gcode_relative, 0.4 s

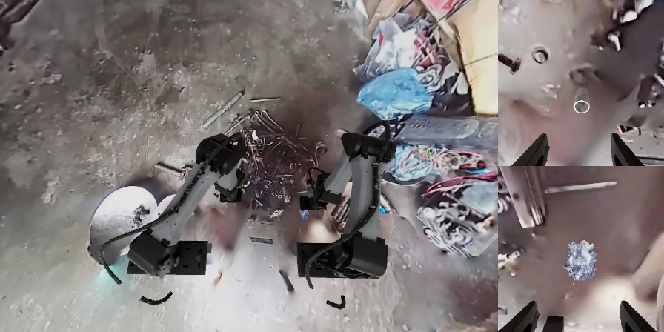R 208 -285 124, 1 0 -100, 4 -100 0, 72. L 241 100 111, 3 0 -100, 1 -100 0, 55. Camera 52 4 1022, 38 1 -93, 1 -100 -1

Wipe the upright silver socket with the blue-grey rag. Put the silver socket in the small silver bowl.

T1 G91 G1 X-0.2 Y-3.1 Z-34.4 A0.0 B0.0 C0.0 S71.6
T2 G91 G1 X0.5 Y-5.4 Z-29.8 A-0.1 B-0.5 C0.0 S55.4
